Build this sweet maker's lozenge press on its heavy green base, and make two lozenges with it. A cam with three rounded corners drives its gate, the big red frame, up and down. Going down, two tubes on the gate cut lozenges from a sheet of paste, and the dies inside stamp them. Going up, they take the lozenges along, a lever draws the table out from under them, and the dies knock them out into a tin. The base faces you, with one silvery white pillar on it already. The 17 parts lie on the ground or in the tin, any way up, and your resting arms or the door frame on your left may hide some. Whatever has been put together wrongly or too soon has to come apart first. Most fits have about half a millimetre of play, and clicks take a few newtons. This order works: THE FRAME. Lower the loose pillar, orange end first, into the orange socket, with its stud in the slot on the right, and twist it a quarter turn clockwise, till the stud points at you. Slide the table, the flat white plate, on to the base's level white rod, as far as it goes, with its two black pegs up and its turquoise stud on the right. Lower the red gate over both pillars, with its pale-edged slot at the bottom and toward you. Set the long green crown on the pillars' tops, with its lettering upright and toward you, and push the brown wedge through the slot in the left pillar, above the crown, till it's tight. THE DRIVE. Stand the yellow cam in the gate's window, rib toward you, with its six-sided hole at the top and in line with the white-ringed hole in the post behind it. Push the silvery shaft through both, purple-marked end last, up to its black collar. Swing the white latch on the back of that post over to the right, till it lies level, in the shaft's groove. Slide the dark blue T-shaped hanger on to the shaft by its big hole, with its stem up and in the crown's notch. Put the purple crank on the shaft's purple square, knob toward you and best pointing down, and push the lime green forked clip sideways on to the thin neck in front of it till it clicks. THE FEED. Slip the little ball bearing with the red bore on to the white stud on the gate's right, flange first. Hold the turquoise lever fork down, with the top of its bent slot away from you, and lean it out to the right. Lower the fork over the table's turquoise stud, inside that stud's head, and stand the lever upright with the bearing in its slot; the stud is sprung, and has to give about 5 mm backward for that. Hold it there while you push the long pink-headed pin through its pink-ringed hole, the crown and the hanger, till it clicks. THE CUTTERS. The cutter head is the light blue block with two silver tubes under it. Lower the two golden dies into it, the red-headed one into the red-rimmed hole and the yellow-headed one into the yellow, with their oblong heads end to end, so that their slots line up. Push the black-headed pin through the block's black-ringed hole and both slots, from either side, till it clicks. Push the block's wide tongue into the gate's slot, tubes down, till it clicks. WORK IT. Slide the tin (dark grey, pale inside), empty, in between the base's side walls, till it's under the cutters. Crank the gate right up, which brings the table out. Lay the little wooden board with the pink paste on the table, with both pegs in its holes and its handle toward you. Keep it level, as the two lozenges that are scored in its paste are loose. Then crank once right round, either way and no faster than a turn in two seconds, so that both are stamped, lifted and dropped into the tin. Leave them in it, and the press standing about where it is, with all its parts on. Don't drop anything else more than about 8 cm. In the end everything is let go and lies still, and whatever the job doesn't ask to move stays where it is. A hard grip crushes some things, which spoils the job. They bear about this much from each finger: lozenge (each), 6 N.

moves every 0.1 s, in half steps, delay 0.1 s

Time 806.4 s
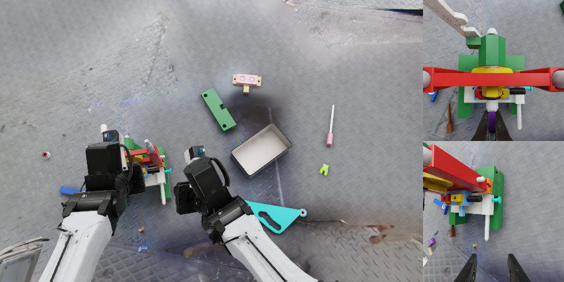C568 R482681290451579536587545519037 L449676300493587548599499516009

L498490516508500502492
L498490516508500502492
L498490516508500502492
L498490514508500502492
L498490514506500502492
L498490514506500502492
L498490514506500502492
L498490514506500502492
L499490512506500502492
L499490512506500500492
L499490512506500500492
L499490512506500500492
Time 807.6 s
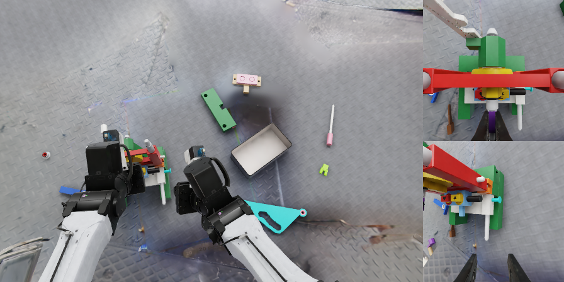C568 R482681290451579536587545519037 L449676301493587549599499516009

L499490512506500500492
L499490512506500500492
L499490512506500502492
L500494508504500501524
L500496506502500501524
L500500500500500500518
L505542454478500498500
L509574424462502495500
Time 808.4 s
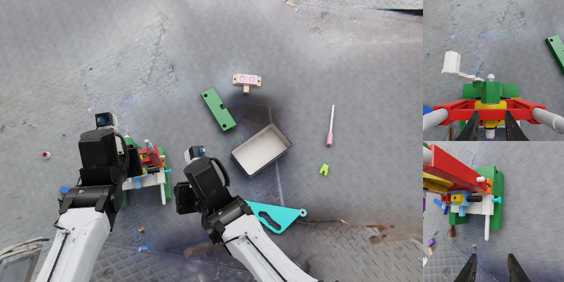C568 R482681290451579536587545519037 L448666312491576564599498516031

L509580417458502494500
L512582416458502494500
L512580416458502494500
L509570424460502495500
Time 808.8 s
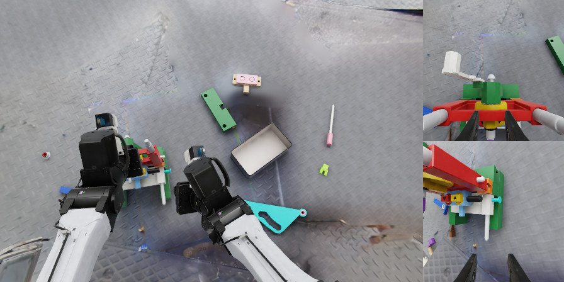C568 R482681290451579536587545519037 L448668311491577563599499516031

L507550440468502495500
L505536454476502497500
L505530462480500498500
L502522470484500498500
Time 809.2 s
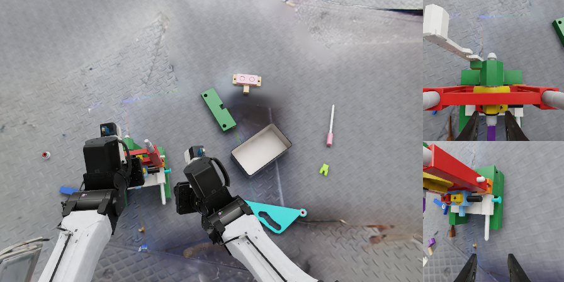C568 R482681290451579536587545519037 L448673305492583556599499516031

L502514478488500499500
L502508486492500500500
L500504494
hold
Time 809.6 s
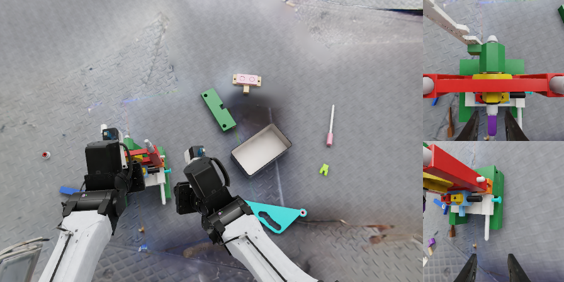C568 R482681290451579536587545519037 L449676302493586550599499516031

L499498504
L498496506
L498496506
L498496506
L498496506
L500496506
L501496504
L500494506
L500494506
R502500501500500500491 L502480492
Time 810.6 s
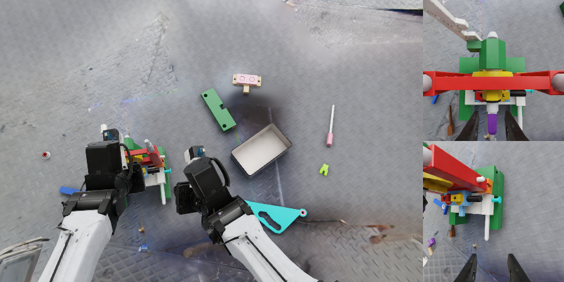C568 R482681290451579536587545519037 L449676301493587549599499516031

R500500500500500500491 L504466478
R500500500500500500495 L505454466498500499500
L508440459
R494470500 L501452446
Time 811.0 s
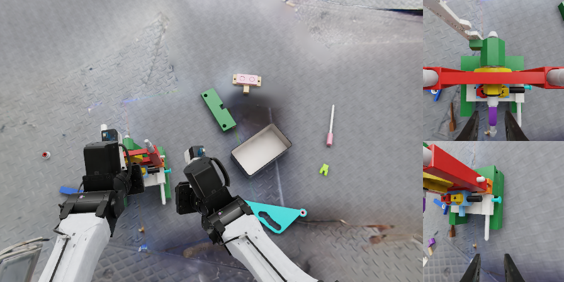C568 R482681290451579536587545519028 L449673299493587549599499516031

R488440499504500501500 L492470433
R481410501508500502500 L485490421496502499500
R480416503509498505500 L488506434494502500500
R477418508507498504500 L491506437494502498500
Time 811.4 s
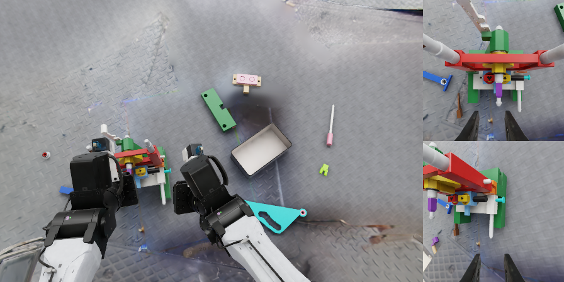C568 R480675290450579537587545520028 L447667292492586550599500517031

R475426507 L496504434
R469414508 L491502421
R476430505 L494498440
R474440509498500501500 L494496442
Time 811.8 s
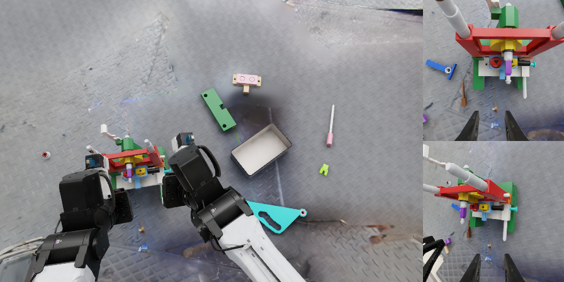C568 R475663292449577538586546522028 L445667283492587549599500517031

R471446513492498498500 L493500438
R457430521492498500500 L490502420
R466444515 L495500438
R465456515492498498500 L503502461
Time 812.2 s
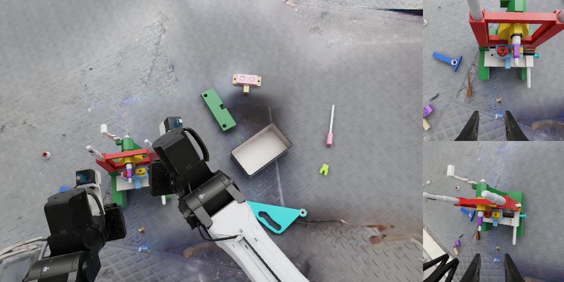C568 R469652297447576538585548522028 L442665274491586550598500518031

R459466520488498497500 L509510477496504499500
R456468523490498497500 L507514481494502498500
R455472527492498500500 L507512481
R456478525492498500500 L507510483
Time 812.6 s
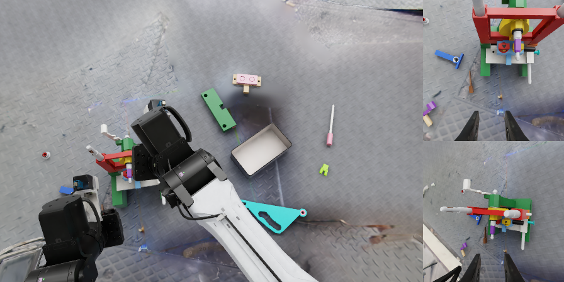C568 R464648301448578535586547521028 L442665273492586550599500517031

R454482529492498500500 L506508487
R458488523492498500500 L504502493
R464492517492498500500 L503500497
R466492515494498500500
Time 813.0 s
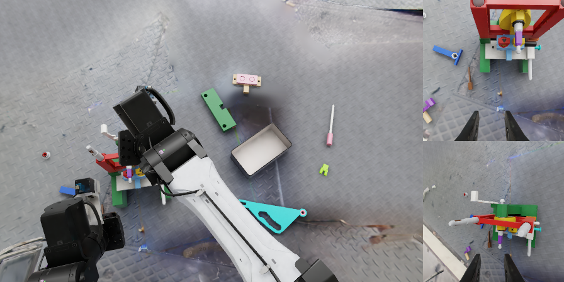C568 R457647307449580532586547519028 L443667271492587548599500517031

R466492515
R467494513496498501500
R470496512
R470496512496498501500
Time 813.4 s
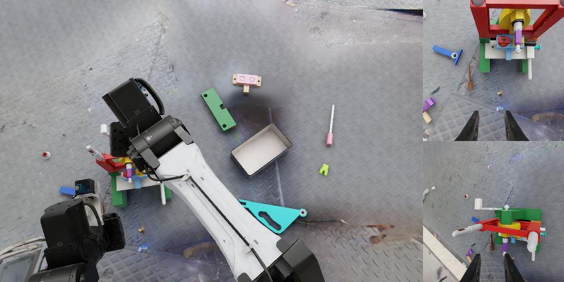C568 R453647311450581531586547518028 L443667271492587548599499516031

R472496511
R474496511495498503500
R477498508
R477498506
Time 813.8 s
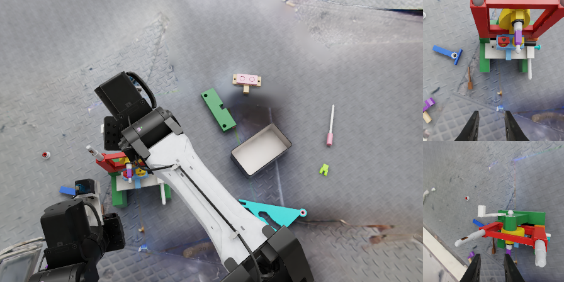C568 R450648313450581530587547518028 L443667271492587548599499516031

R475500507495498503500
R474498509
R473502509
R473504507495498503500
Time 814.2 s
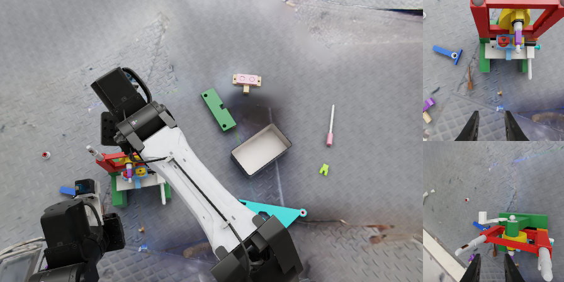C568 R448649316450582529587547516028 L443667271492587548599499516031

R471506508
R468506512
R468510512495500503500
R470510510
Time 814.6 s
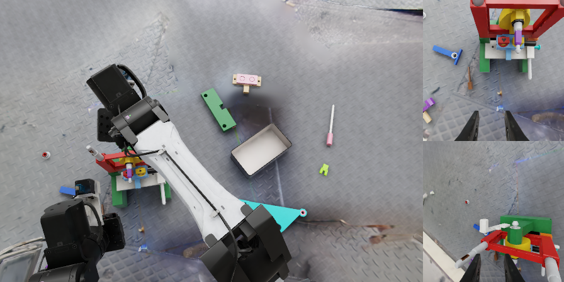C568 R444652319451582529587547515028 L443667271492587548599499516031

R475506507
R477504506
R479502507
R479502507
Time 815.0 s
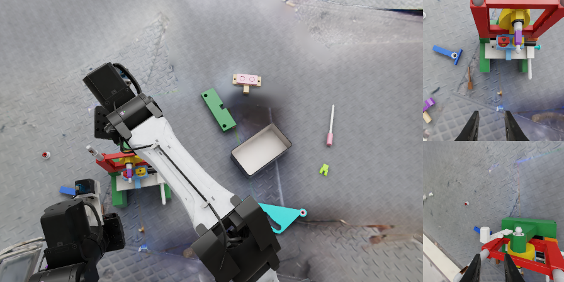C568 R442654321451582528587547514028 L443667271492587548599499516031

R480504505
R480504505497498503500
R480500503
R484498499
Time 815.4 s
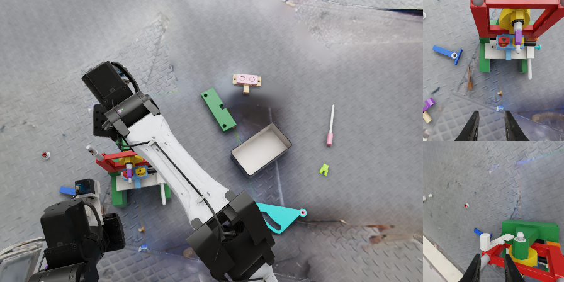C568 R441656323451583528587547514028 L443667271492587548599499516031

R487494496
R487494494
R487492494
R487494494
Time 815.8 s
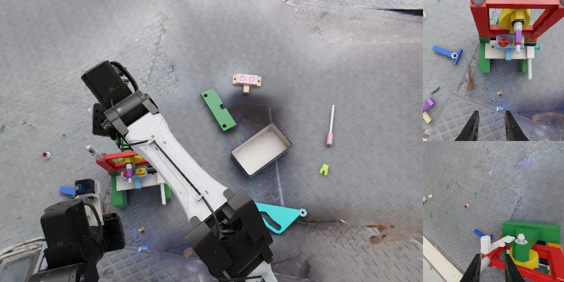C568 R441656323451582528587547513028 L443667271492587548599499516031

R490496493
R493500494
R497502497
hold
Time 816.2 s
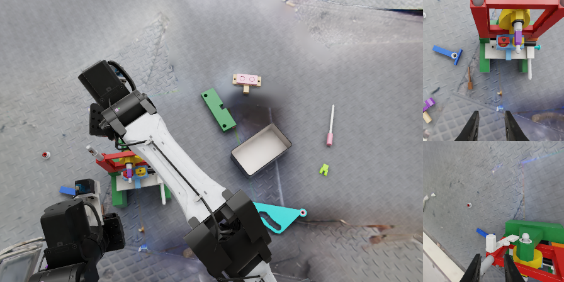C568 R439655323450582527586548514028 L443667271492587548599499516031

hold
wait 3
R495504503
R490512505
R486520506
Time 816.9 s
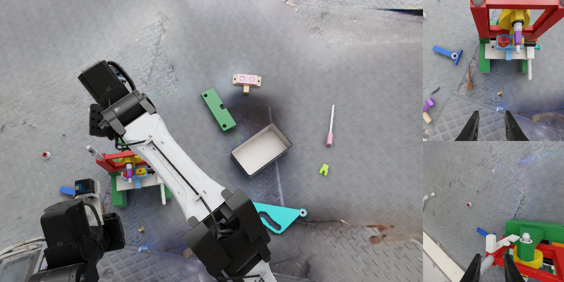C568 R439656322450582526586549514028 L443667271492587548599499516031

R481524507
R481522509
R478516512
R482510513
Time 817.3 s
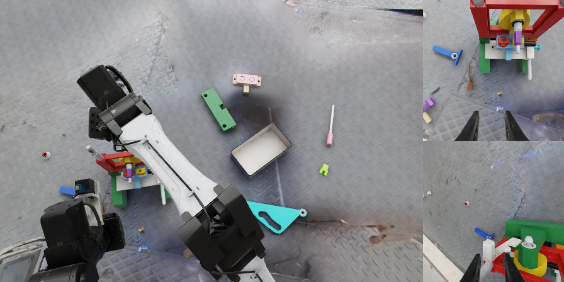C568 R437660322450583524587548513028 L443667271492587548599499516031

R484508514
R485508515
R485510515
R485512515
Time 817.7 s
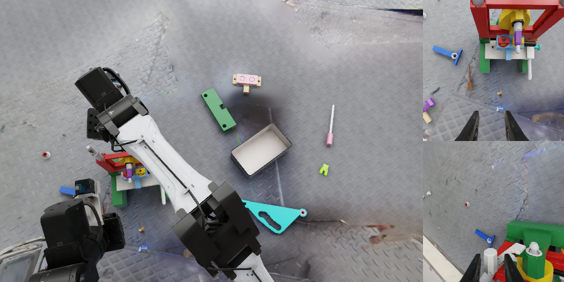C568 R435663323450583524587548514028 L443667271492587548599499516031

R488512513
R492506512
R496502513
R503500511
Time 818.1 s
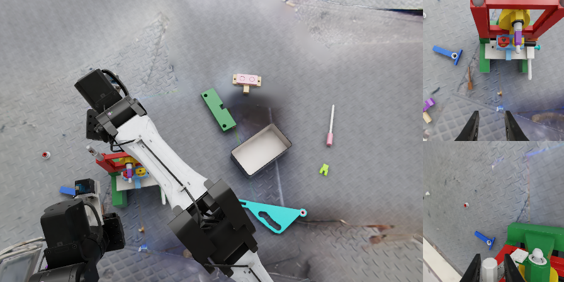C568 R434665324450583524586548514028 L443667271492587548599499516031

R507502512
R513504512502500499500
R520504510499498498500
R527502506492496498500
